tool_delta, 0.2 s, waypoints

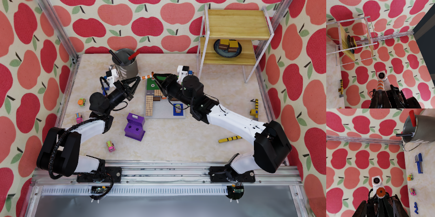R -34 657 504, -75 12 65, 14 99 -2, 35. L -118 672 513, 75 -23 62, -10 -96 -25, 5. Camera 968, -1 87 48, 100 1 0

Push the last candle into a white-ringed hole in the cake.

R498498514501500500501 L500500500500500500495
